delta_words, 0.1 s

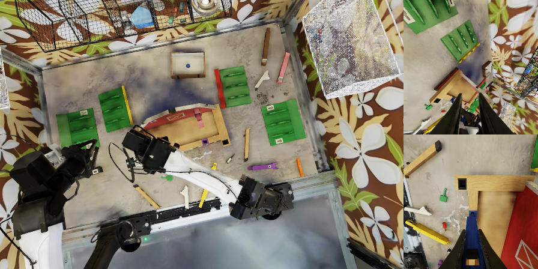R -140 733 -14, -13 99 -5, -29 1 96, 20. L -347 639 16, 17 74 65, 16 -67 73, 29. Camera 867, 0 100 8, 100 0 0

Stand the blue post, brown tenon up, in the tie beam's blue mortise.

R right 1 down 1 away 2 tipaway 0 close 20 L right 0 tipaway 0 open 1
